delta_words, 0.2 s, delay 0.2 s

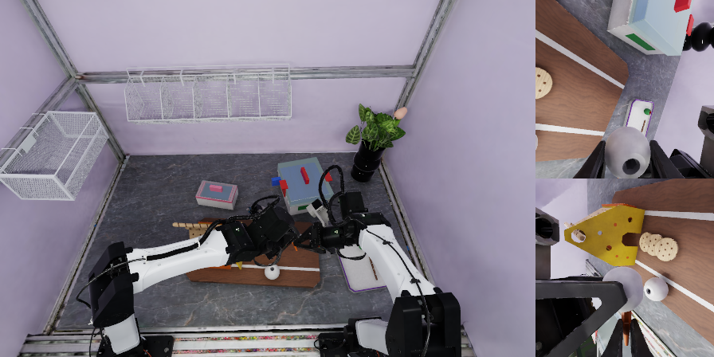R 81 720 354, -83 55 9, 55 82 12, 8. L 57 720 381, 49 71 50, 63 -69 35, 37. Camera 881, -1 77 64, 100 1 0

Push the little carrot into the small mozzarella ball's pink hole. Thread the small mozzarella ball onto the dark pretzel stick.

R right 3 near 3 tipaway 1 open 16 L right 2 down 1 near 3 tipnear 1 cw 1 close 37
